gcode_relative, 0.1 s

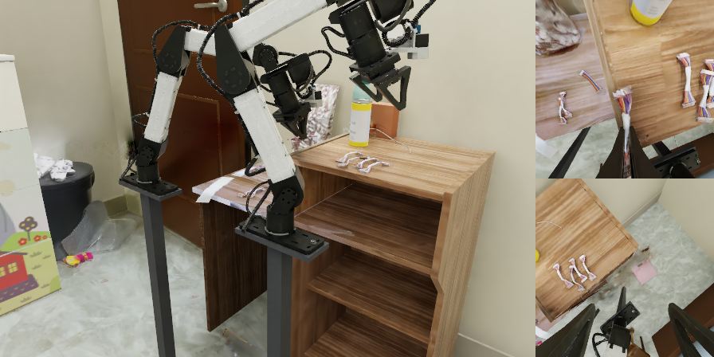R 135 -416 394, 37 -31 -88, -64 -77 0, 94. L 284 -108 242, 35 -24 -90, -24 -96 17, 6. Camera -644 -741 523, 73 59 -35, 63 -77 0

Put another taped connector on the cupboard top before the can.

T2 G91 G1 X0.3 Y-14.2 Z1.8 A-0.6 B0.0 C0.2 S0.8
